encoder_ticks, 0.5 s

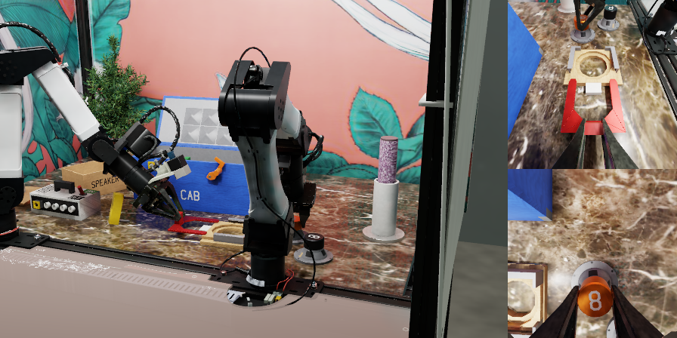R joints 4 62 31 -30 -1 -1, 237 -280 39, 41 4 -91, 11 -99 0, 42. L joints -51 95 35 15 29 27, 189 -24 38, 4 -78 -62, -100 -6 0, 22. Camera -973 -642 518, 90 34 -27, 35 -94 0
2095,2754,2395,1703,2042,2032,42,1465,3128,2448,2214,2380,2350,22

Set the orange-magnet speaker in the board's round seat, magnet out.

2102,2705,2536,1517,2047,2041,0,1465,3128,2448,2214,2380,2350,0
